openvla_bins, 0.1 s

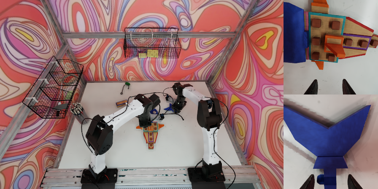R 274 124 1015, 4 65 76, 66 -58 47, 49. L 18 185 825, 3 60 80, 13 79 -60, 37. Camera 891, 0 -63 -78

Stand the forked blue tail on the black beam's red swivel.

128 127 128 129 128 128 133 128 128 128 128 128 128 100
